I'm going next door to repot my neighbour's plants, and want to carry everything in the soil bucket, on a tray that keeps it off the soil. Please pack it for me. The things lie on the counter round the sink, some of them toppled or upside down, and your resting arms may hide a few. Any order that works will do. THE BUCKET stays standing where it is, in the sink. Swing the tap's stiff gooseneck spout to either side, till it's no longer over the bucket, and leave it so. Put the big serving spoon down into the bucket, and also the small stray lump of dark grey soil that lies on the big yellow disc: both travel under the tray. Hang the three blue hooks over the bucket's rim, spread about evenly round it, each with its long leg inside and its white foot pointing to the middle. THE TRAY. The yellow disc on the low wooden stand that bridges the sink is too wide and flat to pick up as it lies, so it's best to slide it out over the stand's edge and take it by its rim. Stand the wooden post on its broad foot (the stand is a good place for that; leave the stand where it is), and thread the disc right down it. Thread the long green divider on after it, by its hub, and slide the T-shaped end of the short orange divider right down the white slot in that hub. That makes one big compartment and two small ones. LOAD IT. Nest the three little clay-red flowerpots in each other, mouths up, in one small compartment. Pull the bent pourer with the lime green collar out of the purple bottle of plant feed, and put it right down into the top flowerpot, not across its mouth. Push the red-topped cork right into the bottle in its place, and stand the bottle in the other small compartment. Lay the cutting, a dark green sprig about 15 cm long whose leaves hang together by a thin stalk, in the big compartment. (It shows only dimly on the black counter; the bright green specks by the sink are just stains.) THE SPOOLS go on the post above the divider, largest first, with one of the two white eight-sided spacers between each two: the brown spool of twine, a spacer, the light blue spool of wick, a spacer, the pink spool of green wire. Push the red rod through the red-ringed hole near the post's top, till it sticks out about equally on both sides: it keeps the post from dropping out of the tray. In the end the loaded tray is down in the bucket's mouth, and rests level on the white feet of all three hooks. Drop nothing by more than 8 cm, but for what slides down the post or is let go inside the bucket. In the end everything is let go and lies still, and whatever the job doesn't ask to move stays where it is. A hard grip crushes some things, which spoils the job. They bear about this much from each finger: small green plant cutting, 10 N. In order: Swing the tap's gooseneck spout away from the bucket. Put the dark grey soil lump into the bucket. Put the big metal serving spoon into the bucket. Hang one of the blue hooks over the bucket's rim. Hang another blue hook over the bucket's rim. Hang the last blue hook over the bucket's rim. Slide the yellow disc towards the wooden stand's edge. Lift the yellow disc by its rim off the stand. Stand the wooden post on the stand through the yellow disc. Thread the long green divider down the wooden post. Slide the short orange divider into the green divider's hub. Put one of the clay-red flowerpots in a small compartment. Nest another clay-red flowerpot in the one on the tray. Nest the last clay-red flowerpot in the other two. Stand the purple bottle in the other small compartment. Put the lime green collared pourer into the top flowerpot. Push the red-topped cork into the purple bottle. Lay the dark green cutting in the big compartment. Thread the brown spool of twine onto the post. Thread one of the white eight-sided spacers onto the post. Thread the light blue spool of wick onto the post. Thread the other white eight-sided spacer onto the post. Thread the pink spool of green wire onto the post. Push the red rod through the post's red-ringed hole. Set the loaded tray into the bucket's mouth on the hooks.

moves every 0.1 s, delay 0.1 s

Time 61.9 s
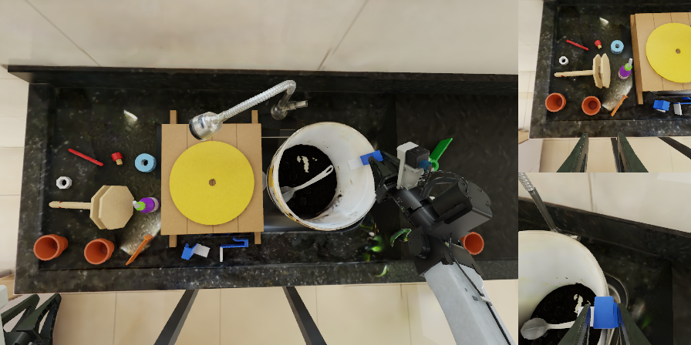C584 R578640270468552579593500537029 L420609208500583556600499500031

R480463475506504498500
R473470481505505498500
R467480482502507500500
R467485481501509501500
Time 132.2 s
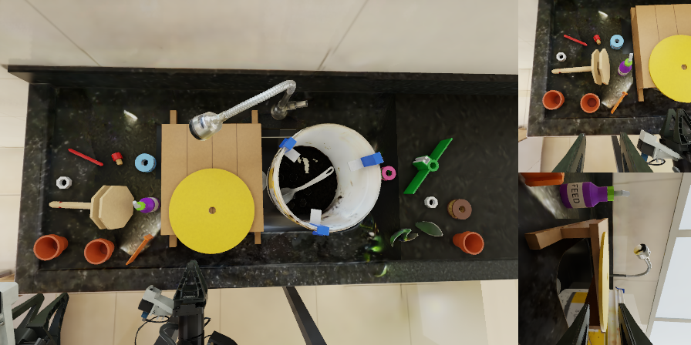C584 R470651210496508600502400508031 L421610207500583555600499500037

R503509507501501495500 L499495501
R505508509500503497500 L499498501
R505508507500503497500
R504507503500502497500
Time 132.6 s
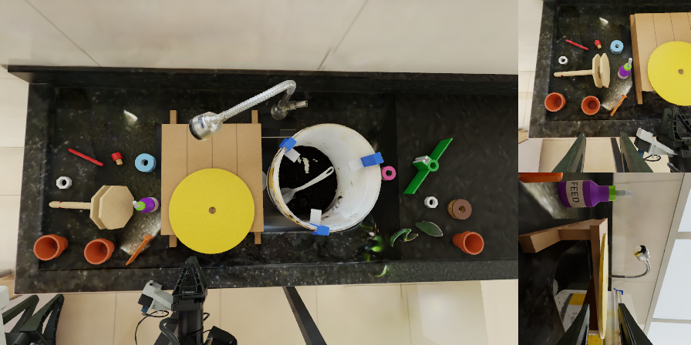C584 R470652212497507600501400507031 L421609207501582557600499501037

R504508501500501497500
R504508500500501497500
R504508500
R504508500
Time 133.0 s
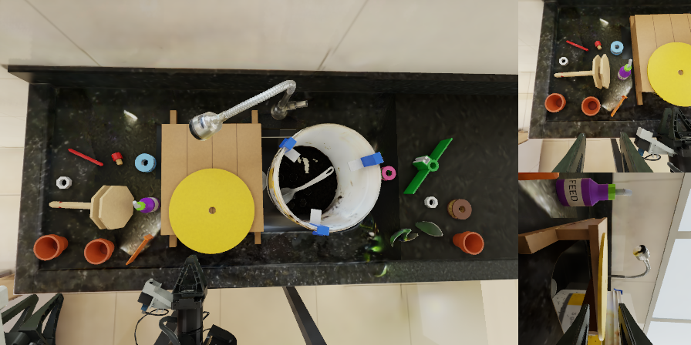C584 R470652212497507600500400507031 L421608208500582557600499501037

R503506500
R502503500
hold
hold
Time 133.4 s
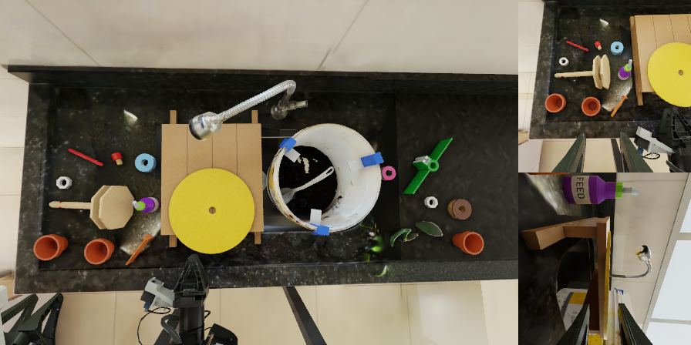C584 R470654212497507600498400507031 L421608208500582557600499501037

hold
hold
R501500509
R501500516
R500500516
